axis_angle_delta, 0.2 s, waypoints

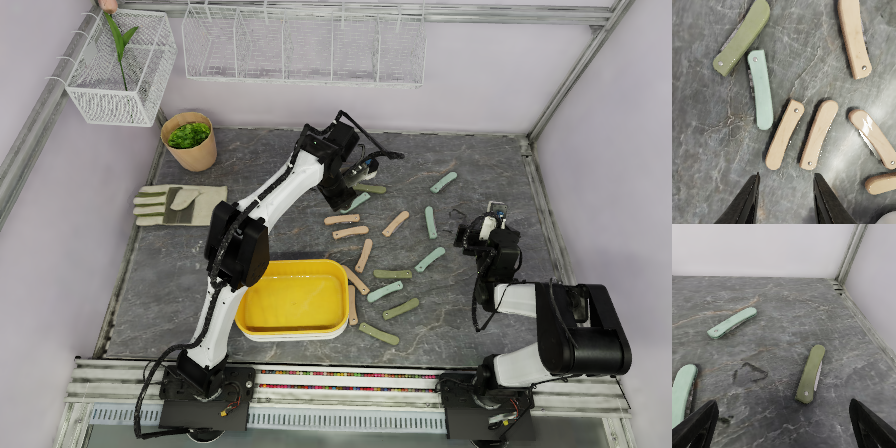R 378 -336 91, 90 -19 -38, -17 -98 8, 94. L 425 22 112, 16 -25 -95, -86 -52 -1, 39. Camera -96 43 936, 48 -1 -88, 2 -100 2

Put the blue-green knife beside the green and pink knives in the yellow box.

right position: 0.0 0.0 0.0
left position: 4.3 -1.8 -3.9; rotation: -0.16 0.04 0.99 6.3; gripper: 3.9
